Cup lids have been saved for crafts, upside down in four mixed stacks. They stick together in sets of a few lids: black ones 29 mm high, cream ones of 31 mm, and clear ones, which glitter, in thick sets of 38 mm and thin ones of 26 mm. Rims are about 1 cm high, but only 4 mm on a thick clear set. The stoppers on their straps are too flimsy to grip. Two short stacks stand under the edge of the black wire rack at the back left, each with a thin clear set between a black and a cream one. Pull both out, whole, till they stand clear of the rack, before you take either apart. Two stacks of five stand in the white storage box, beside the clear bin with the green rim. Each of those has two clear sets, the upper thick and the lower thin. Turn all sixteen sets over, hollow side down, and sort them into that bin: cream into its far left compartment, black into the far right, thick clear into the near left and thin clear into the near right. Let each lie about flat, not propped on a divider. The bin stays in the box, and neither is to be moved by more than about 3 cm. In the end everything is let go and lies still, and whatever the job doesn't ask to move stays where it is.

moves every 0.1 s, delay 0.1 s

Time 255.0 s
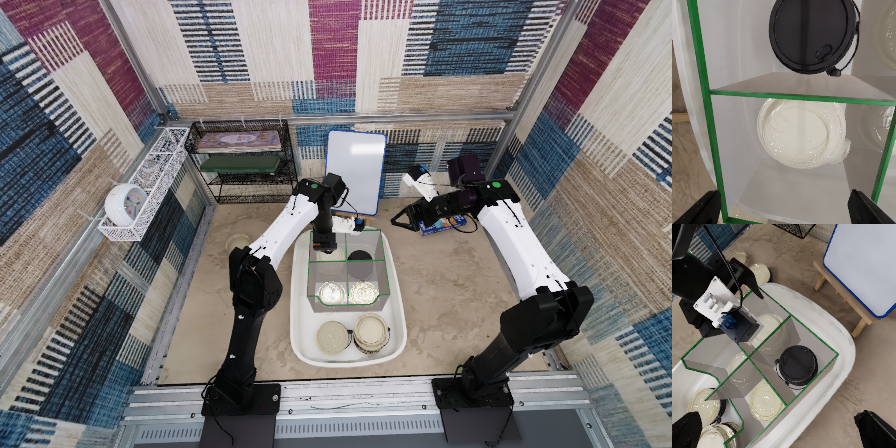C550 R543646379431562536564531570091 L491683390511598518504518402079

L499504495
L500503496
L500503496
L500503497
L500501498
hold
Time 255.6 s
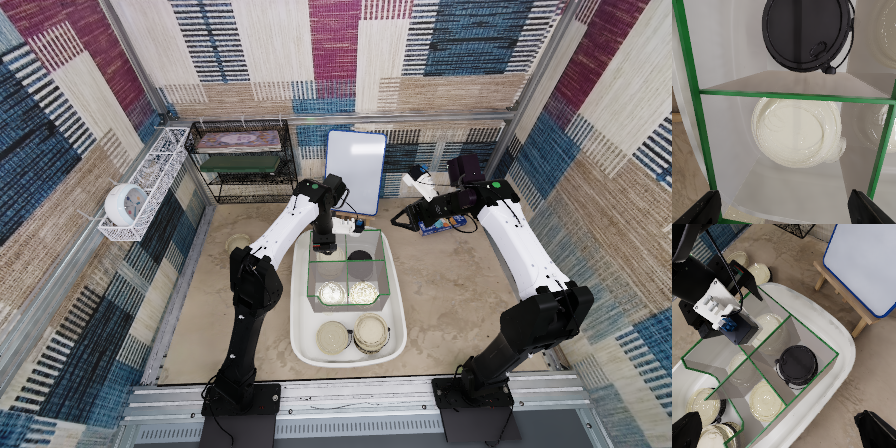C550 R543646379431562536564531570091 L491683390510598516504516401079

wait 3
L501504501500499501500
L501508502499499501500
L501515503497499503500
L501521503495499504500
L501524504494499504500
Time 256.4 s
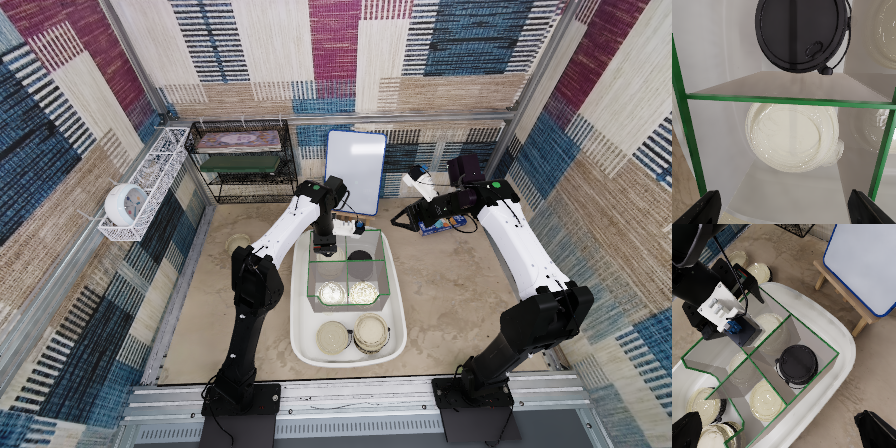C550 R543646379431563536564531570091 L491688389508599512503512401079

L501521504495499504500
L500516503496499503500
L500512502497499503500
L499506502498499502500
L499505502498499502500
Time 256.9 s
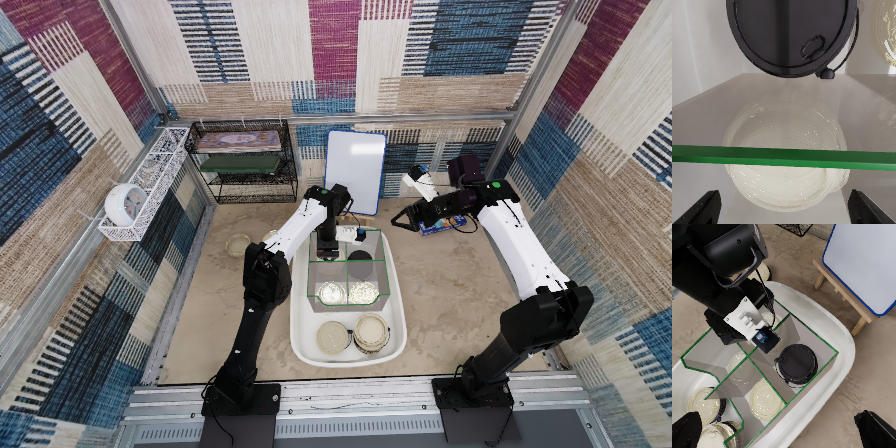C550 R543646379431563536565531570091 L491697390504600505503505400079

L499505501
L499505501
L499506500499499501500
L500507501499499502500
L500506502
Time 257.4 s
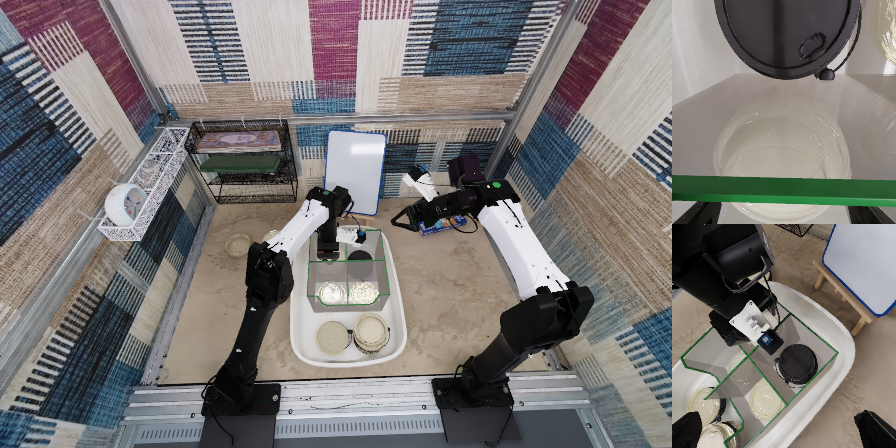C550 R543646378431563536565531570091 L491699390503600503503503400079

L500507501
L499505501499499501500
L499504500
L499504500498499502500
L499504500
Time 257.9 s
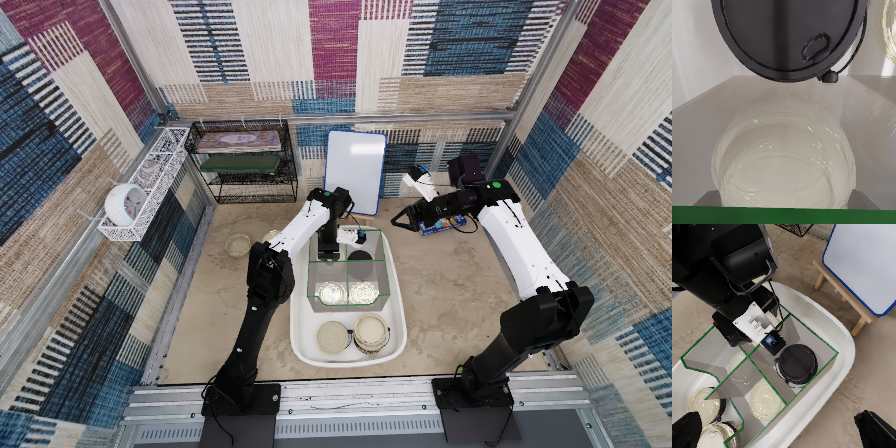C550 R543646378431563536565531570091 L491700390502600502503502400079

L499503500
L499503500
L499503500
L499503500
L499503500
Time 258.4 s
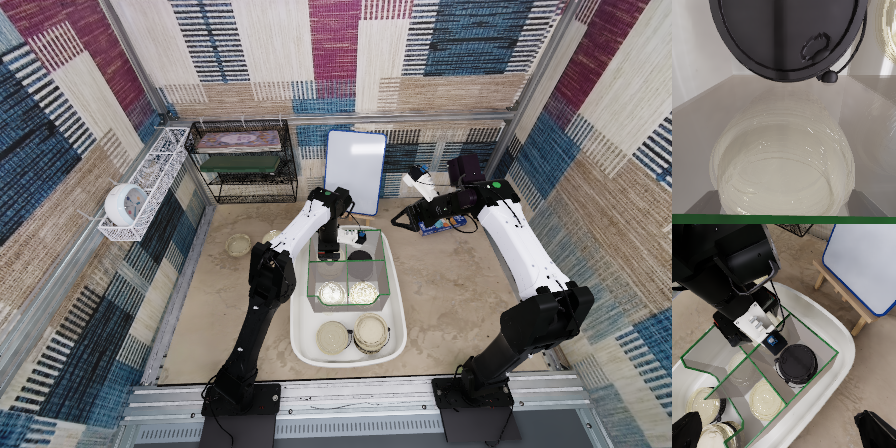C550 R543646378431563536565531570091 L491701390502600501503501400079

L499503500
L499502500
L499502500
L499502500
L499502501
L499502501
L499502500
L500502500
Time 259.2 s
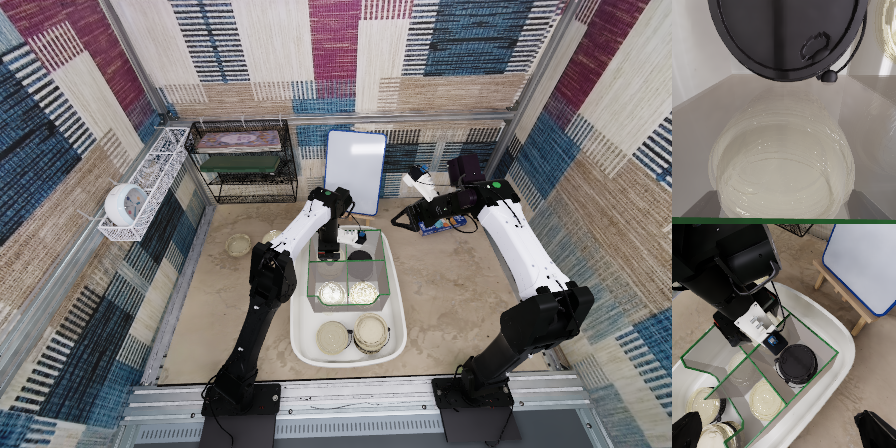C550 R543646378431563536565531570091 L491701390501600501503501400079

L500502500
L500502501
L501503502
L501503502
L501503502
L501502502
L501502502
L502502502501500499495
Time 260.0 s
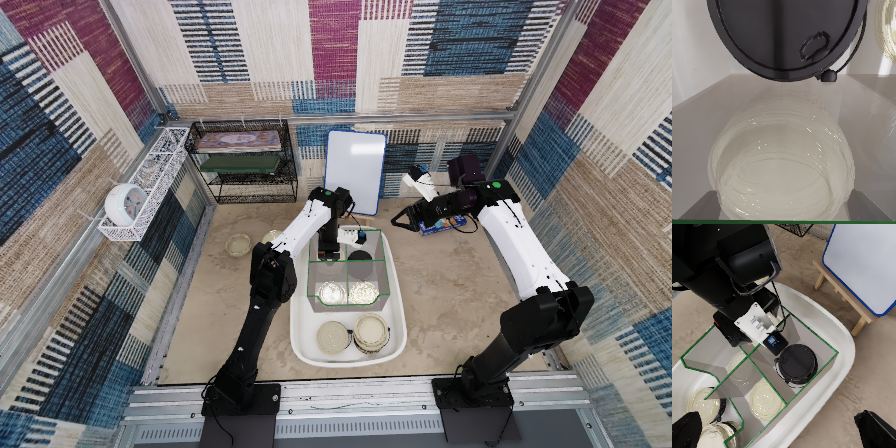C550 R543646378431563536565531570091 L491701390501600500503500400079

L501502501501500500495
L500502501500500500495
L500501500500500499495
L500501500500500499495
L500500500500500500495
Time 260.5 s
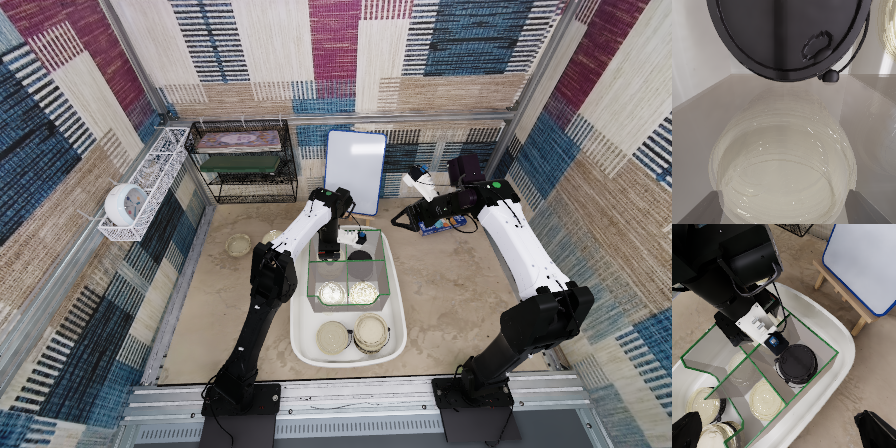C550 R543646378431563536565531570091 L491701390500600500503500400076

L500500500500500500508
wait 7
L500499500
L500497500501500499500
L500494500
L500491500502500498500
L500488500503500498500
L500484500504500497500
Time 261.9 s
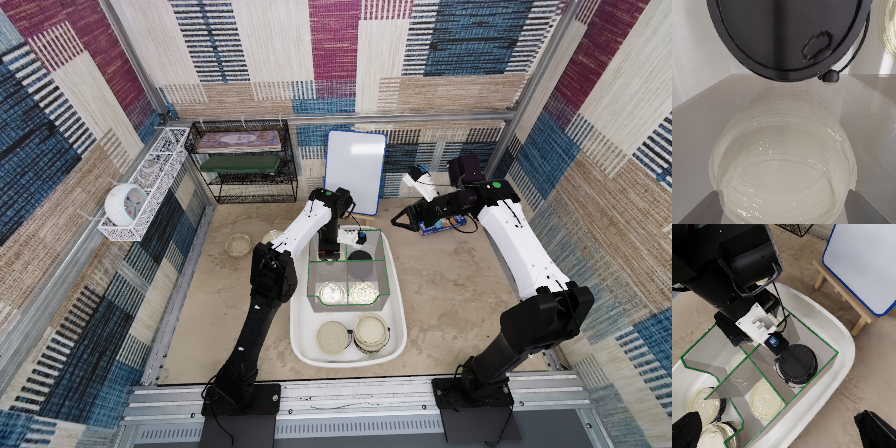C550 R543646378431563536565531570091 L491701390500600501503501400076

L500479500505500497500
L500475500506500496500
L500476500506500497500
L500476501505500497500
L500476501505500497500
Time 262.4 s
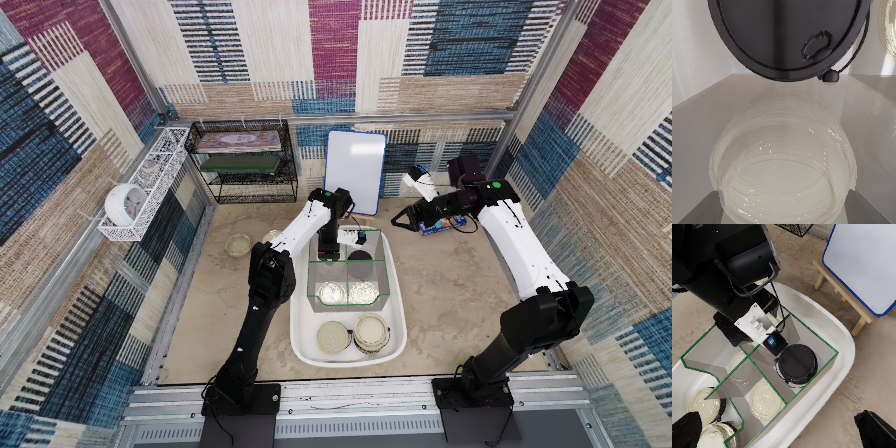C550 R543646378431563536565531570091 L491701390501600502503502400076

L500476501505500497500
L501476502505500497500
L501476502505500497500
L500477502505500497500
L500478501505500497500
L500481501504500497500
L500487500503500498508
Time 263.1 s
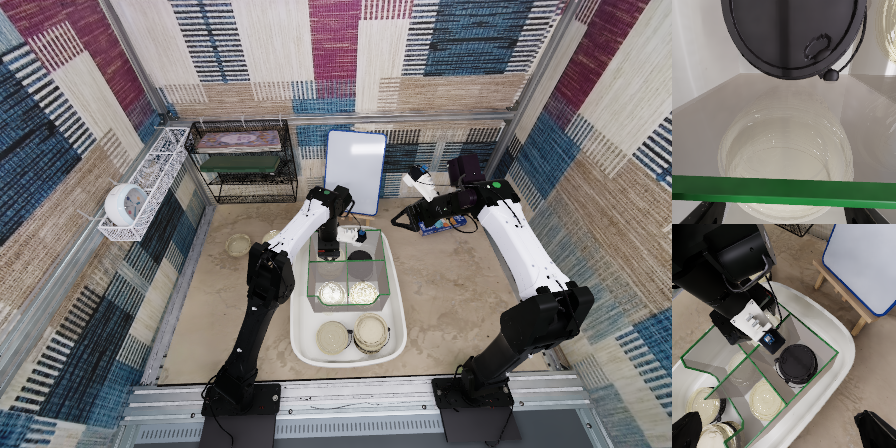C550 R543646378431563536565531570091 L491697390503600505503505400074

L500497500
L500505500
L500506499
L499506499
L500506499
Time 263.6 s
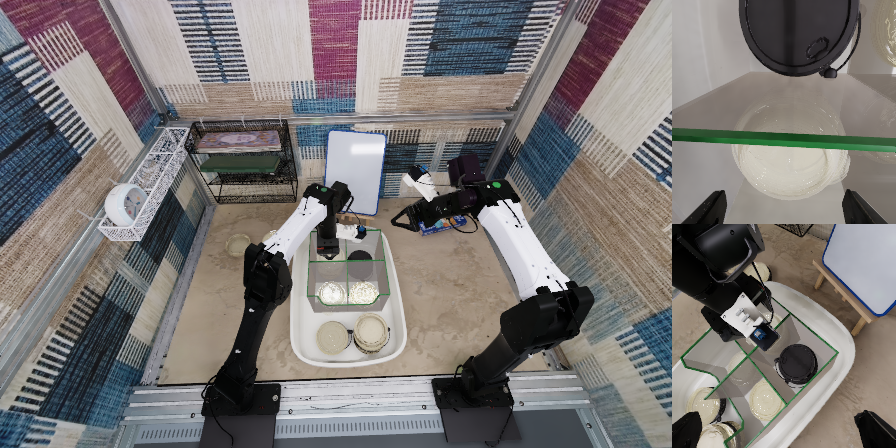C550 R543646378431563536565531570091 L491694390504600507504507400073

L500505499498500501508
L500504500
L500504500
L501504501
L501504500
L501504500
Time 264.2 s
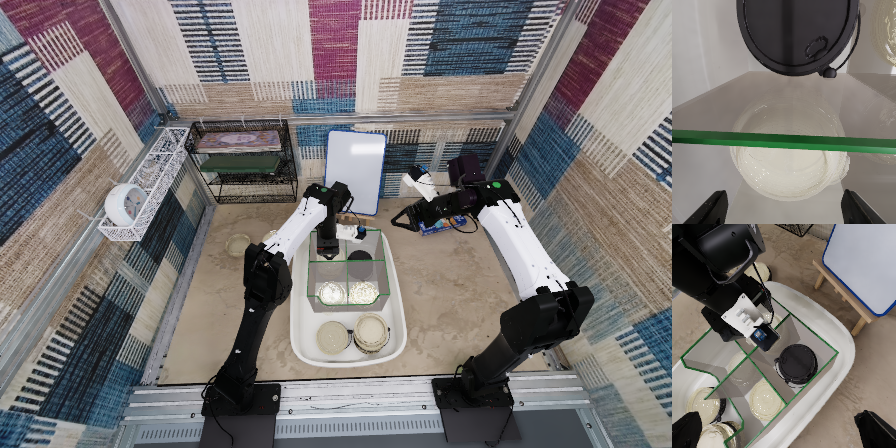C550 R543646378431563536565531570091 L491694390504600507503507400071

L500504499499500500508
L500503499
L500501499
hold
hold
hold
